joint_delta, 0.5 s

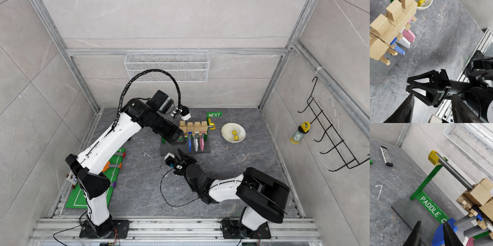R joints 58 90 26 56 29 -34, 288 -6 164, 88 46 -12, 43 -66 61, 29. L joints -41 108 124 -79 23 1, 282 -21 294, 6 -56 -82, -75 -57 33, 49. Camera -128 -44 890, 64 0 -77, 0 -100 0

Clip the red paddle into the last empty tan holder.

R513486514485270103507 L549430365438375170501
